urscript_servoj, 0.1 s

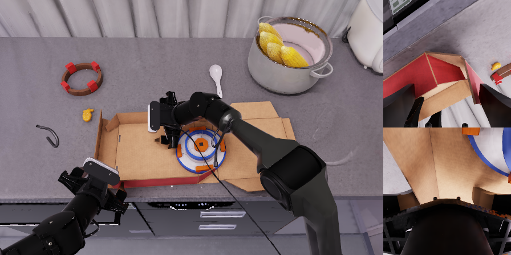R joints 34 127 -101 35 41 -85, 416 82 33, 24 59 -77, -95 -3 -32, 84. L joints -46 59 -25 52 38 -49, 236 209 72, 72 -2 -69, 38 84 37, 83. Camera -8 -2 711, 52 -2 -85, -3 -100 0
servoj([0.6008, 2.2147, -1.7615, 0.6117, 0.7162, -1.4888]) # right
rq_move(6) # right
servoj([-0.8012, 1.0291, -0.4347, 0.9145, 0.6641, -0.8579]) # left
rq_move(9) # left

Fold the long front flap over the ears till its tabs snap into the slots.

servoj([0.6059, 2.2454, -1.7403, 0.5822, 0.7331, -1.5088]) # right
rq_move(5) # right
servoj([-0.8658, 1.0895, -0.4660, 0.9543, 0.6876, -0.9562]) # left
